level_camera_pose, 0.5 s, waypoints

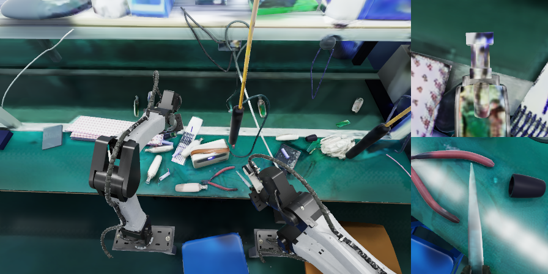R 155 744 238, -29 82 49, 83 -3 55, 9. L -158 756 513, -6 89 46, 98 -4 21, 34. Camera 836, -2 85 52, 100 2 0
R539686309471582549583497555009 L461689378494589546598496521034

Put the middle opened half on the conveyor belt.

R525679313460575552577497563000 L457684397500585553600497506023
